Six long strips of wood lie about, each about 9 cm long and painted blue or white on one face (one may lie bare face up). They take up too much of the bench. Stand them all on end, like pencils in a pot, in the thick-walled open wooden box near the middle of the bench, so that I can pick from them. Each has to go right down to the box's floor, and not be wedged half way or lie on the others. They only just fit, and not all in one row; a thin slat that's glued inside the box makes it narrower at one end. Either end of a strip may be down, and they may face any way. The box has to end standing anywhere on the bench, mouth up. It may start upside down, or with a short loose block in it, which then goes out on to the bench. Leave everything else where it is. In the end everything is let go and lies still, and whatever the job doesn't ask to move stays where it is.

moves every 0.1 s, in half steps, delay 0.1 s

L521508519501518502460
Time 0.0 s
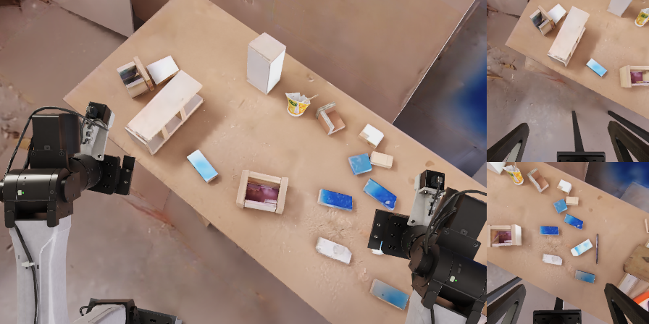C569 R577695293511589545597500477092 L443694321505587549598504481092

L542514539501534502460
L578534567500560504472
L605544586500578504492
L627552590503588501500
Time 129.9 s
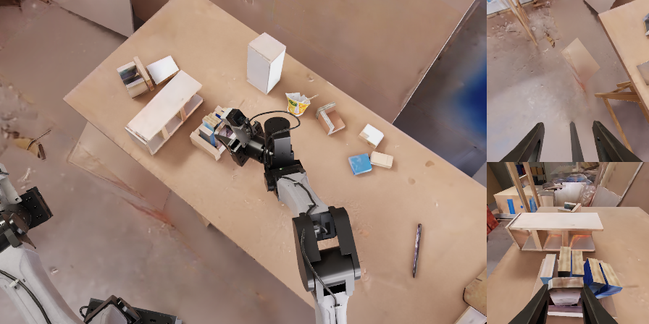C569 R489746365424534555559502580037 L393721309471583548587502549057

R505524487
R505526487
R505526487
R505522487
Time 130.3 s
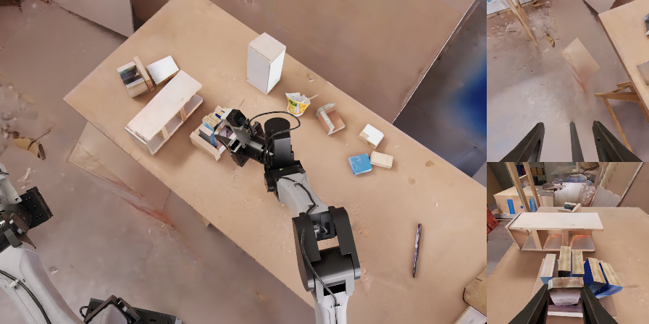C569 R489747365424534555559503580037 L393721309471583548587502549057

R505516491
R504508494
R503508497
R503508497
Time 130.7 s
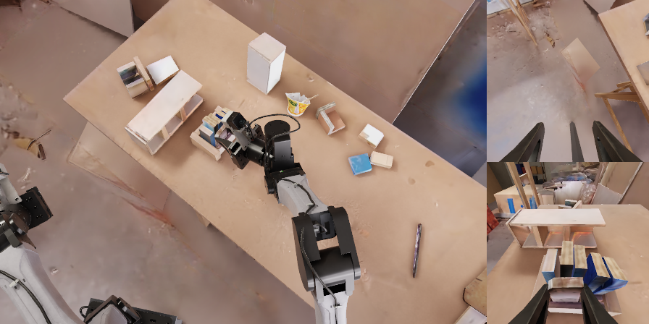C569 R489748364424534555559503580037 L393721309471583548587502549057

R503508497
R502508495
R502508495
R500508496
R500508496
R500506494
R500506496
R500508496497498499522
R500508496497498499522
R498504496500498500515
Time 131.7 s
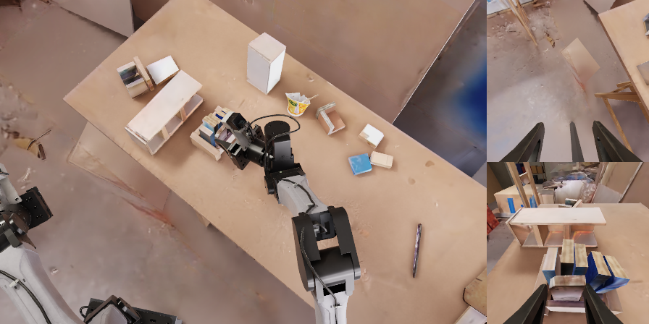C569 R489750363424537554559505580057 L393721309471583548587502549057

R497488503
R513472495507498501500
R527462482507498501500
R541442470507498501500
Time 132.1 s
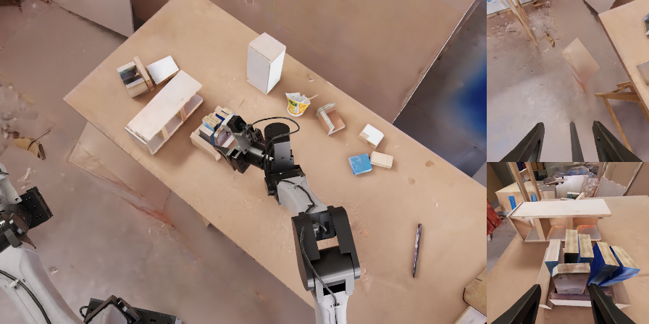C569 R490753361424539552559508581057 L393721309471583548587502549057

R549406467509498501500
R544362471514498503500
R540346470514496503500
R532358473516498502500
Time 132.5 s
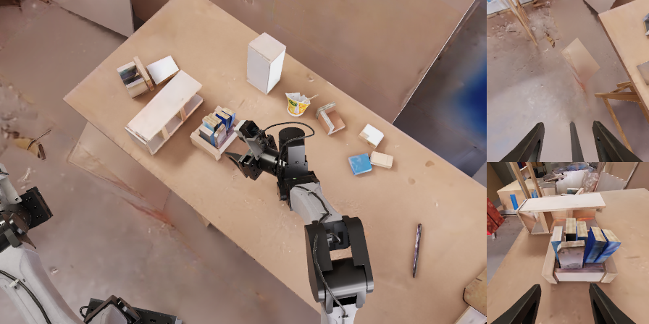C569 R498743356424539552559509580057 L393721309471583548587502549057

R527378478514500503500
R517418484512500502500
R509446490507500501500
R504462494506498500500
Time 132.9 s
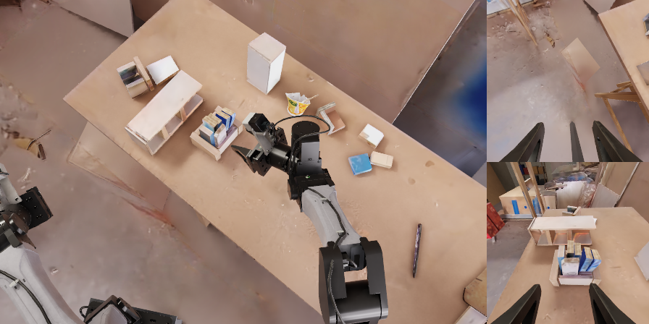C569 R501732354424537553559507580057 L393721309471583548587502549057

R504464494506498500500
R503460497509500501500
R504456498512500502500
R504456500512500502500
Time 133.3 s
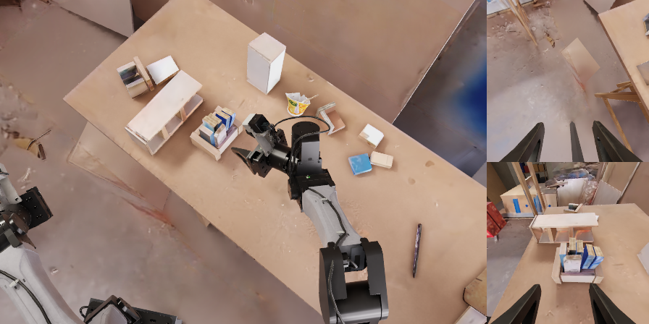C569 R501731353423537553559507581057 L393721309471583548587502549057

R503464501509500501500
R501480502506500500500
R499494503
hold
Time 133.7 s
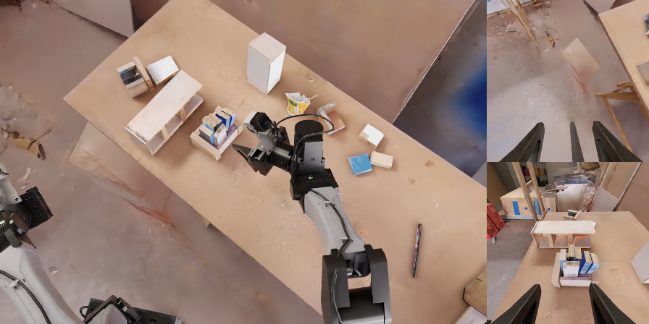C569 R501728353423535554559505581057 L393721309471583548587502549057

hold
hold
hold
hold
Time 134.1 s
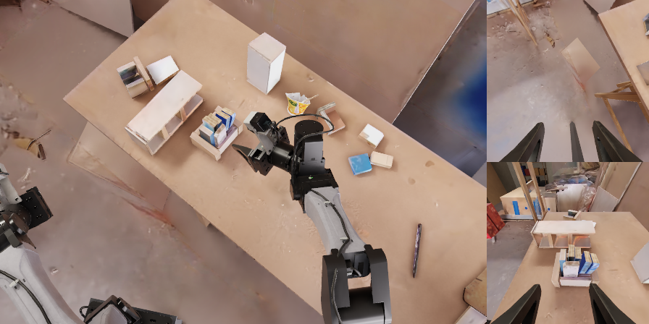C569 R501728353423535554559504581057 L393721309471583548587502549057

hold
hold
hold
hold
